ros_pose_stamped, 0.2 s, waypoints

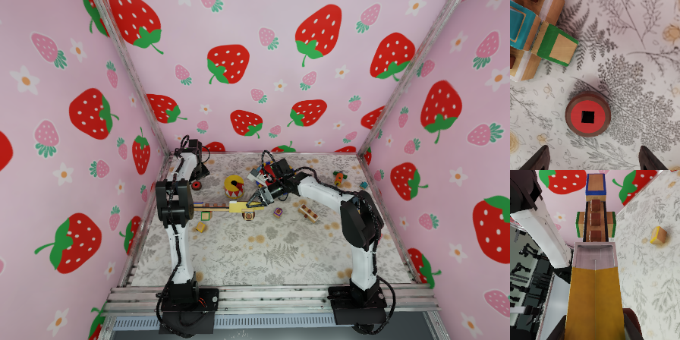R 290 92 201, -38 89 -25, 59 3 -80, 38. L 504 353 75, 22 17 -96, 60 -80 -1, 69. Camera -114 86 904, 63 -2 -78, -2 -100 2
right_pose: {position: {x: 0.2897, y: 0.0922, z: 0.2009}, orientation: {x: -0.695, y: -0.378, z: -0.055, w: 0.609}}
right_gripper: {position: 0.0379}
left_pose: {position: {x: 0.5040, y: 0.3533, z: 0.0748}, orientation: {x: -0.940, y: -0.311, z: -0.133, w: 0.047}}
left_gripper: {position: 0.0692}

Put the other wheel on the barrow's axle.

right_pose: {position: {x: 0.2895, y: 0.0921, z: 0.2012}, orientation: {x: -0.695, y: -0.378, z: -0.055, w: 0.609}}
right_gripper: {position: 0.0000}
left_pose: {position: {x: 0.5003, y: 0.3548, z: 0.0587}, orientation: {x: -0.944, y: -0.307, z: -0.117, w: 0.039}}
left_gripper: {position: 0.0702}
